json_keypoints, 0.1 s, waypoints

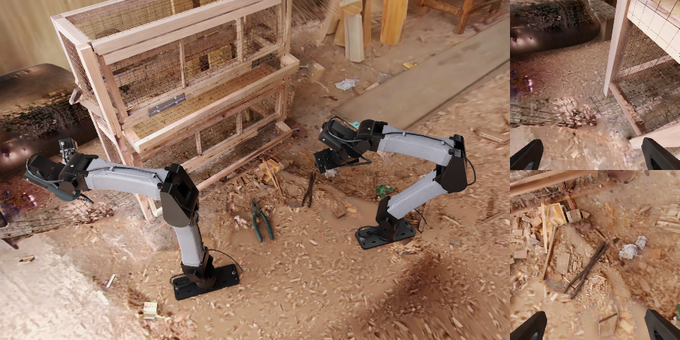R 204 -164 204, 60 3 -80, 8 -100 2, 92. L 267 589 300, 83 1 -55, 2 -100 2, 92. Camera -607 329 1102, 67 -20 -72, -28 -96 0
{"right": {"points": [132.4, -167.7, 300.2, 199.3, -107.9, 202.8, 208.7, -219.5, 205.2]}, "left": {"points": [166.9, 587.9, 366.6, 268.1, 532.7, 301.4, 266.0, 644.7, 299.6]}}

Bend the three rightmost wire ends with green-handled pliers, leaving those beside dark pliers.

{"right": {"points": [123.3, -131.7, 281.4, 199.4, -75.5, 188.7, 200.3, -187.5, 189.1]}}
